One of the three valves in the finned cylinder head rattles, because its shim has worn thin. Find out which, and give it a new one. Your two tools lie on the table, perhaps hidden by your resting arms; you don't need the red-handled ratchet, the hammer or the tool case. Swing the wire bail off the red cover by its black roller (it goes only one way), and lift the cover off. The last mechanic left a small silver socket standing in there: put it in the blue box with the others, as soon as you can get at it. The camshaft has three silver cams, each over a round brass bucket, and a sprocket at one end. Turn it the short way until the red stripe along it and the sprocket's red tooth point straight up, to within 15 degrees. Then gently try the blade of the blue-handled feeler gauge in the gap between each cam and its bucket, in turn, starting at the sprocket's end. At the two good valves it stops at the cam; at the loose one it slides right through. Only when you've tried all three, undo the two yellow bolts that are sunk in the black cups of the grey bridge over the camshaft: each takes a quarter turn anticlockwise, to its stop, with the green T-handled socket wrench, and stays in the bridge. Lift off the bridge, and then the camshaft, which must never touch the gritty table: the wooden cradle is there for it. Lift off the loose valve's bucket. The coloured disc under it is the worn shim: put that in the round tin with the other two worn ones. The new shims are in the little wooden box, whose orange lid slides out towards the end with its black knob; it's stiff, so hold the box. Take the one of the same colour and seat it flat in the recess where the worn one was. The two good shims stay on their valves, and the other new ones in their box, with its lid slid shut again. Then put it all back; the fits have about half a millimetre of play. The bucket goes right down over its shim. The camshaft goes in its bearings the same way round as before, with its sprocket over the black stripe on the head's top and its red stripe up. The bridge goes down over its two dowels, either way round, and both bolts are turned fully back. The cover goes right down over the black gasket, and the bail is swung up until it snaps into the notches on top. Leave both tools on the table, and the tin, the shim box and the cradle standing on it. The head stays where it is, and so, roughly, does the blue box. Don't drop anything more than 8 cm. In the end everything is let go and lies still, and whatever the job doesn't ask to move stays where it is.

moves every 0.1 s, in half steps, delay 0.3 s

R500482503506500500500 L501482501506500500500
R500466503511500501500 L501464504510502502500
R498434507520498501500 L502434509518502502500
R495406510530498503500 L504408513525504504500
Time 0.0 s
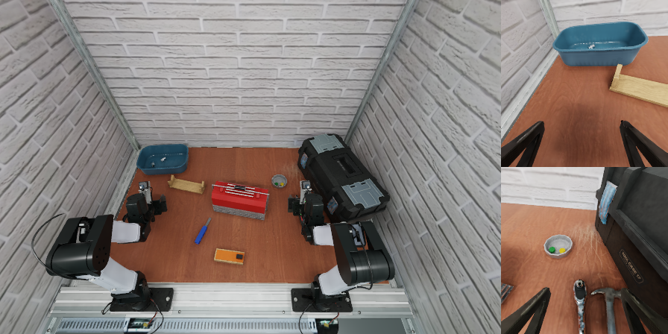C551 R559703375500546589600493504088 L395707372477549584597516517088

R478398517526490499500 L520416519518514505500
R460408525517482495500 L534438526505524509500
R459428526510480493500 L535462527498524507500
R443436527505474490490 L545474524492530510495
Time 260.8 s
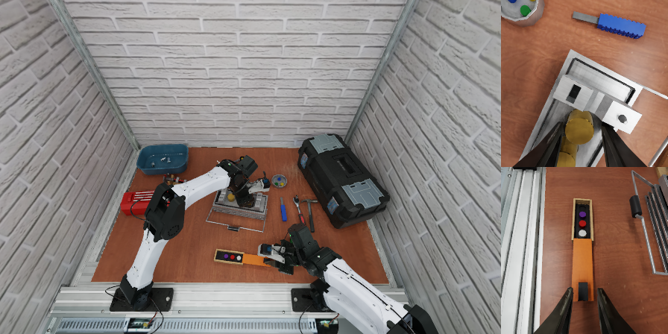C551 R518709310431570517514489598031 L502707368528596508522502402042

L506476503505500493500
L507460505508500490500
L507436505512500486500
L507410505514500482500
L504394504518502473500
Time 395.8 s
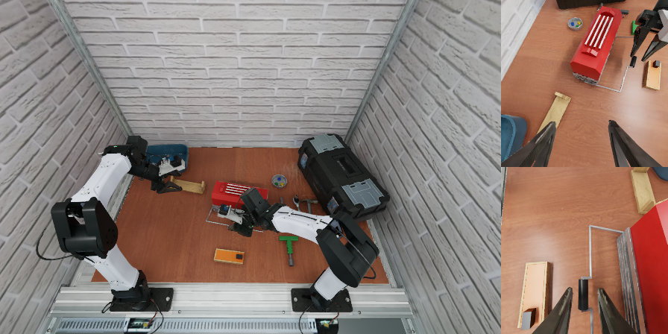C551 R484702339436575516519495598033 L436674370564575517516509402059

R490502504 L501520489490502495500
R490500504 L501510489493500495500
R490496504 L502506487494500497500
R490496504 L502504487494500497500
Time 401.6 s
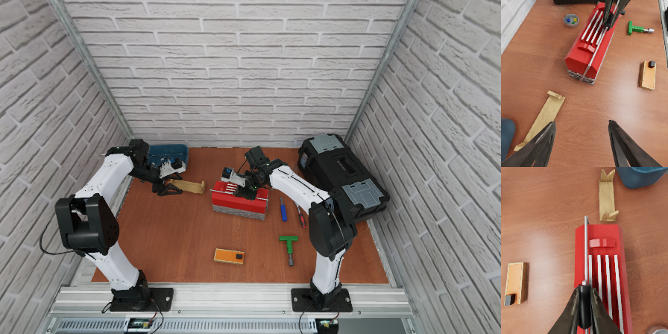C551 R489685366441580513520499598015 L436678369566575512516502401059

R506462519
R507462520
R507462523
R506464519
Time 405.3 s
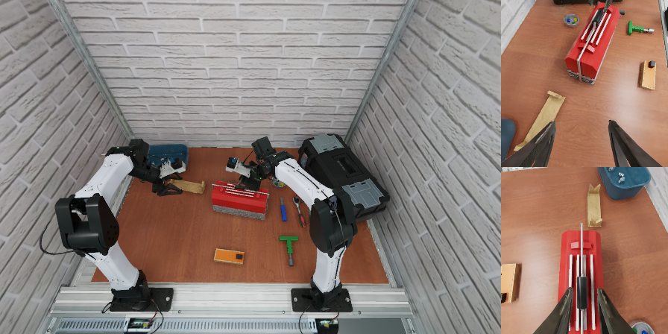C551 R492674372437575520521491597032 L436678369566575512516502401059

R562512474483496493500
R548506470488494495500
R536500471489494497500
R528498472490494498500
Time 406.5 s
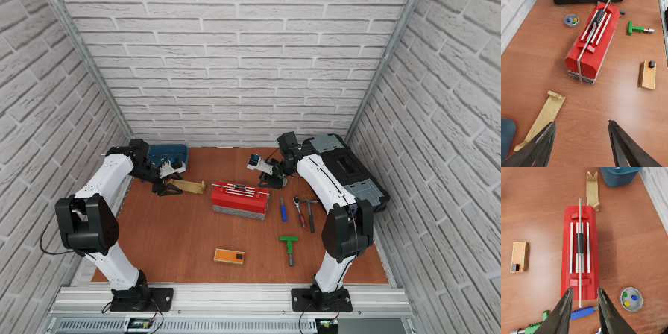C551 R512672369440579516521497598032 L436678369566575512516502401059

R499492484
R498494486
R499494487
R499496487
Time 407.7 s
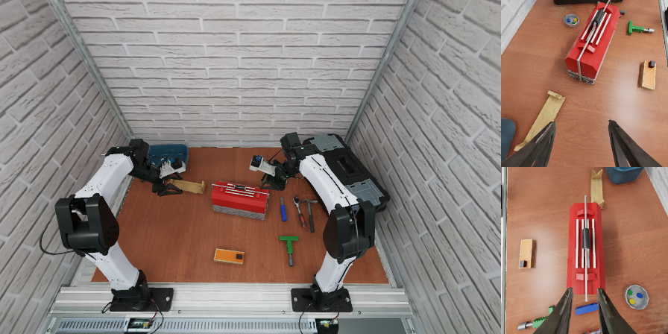C551 R513672367440579512520500598032 L436678369566575512516502401059

hold
hold
hold
hold
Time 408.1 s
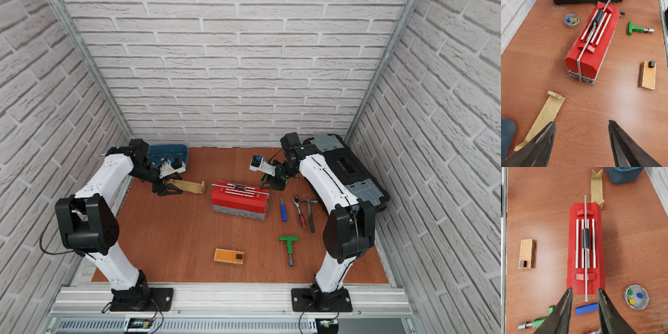C551 R513672367440579512520500598032 L436678369566575512516502401059

hold
hold
hold
hold
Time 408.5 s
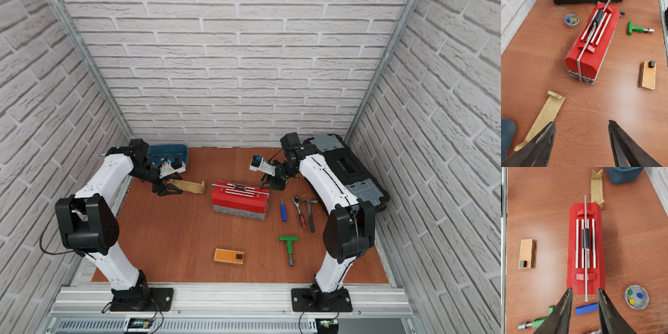C551 R513672367440579512520500598032 L436678369566575512516502401059

done
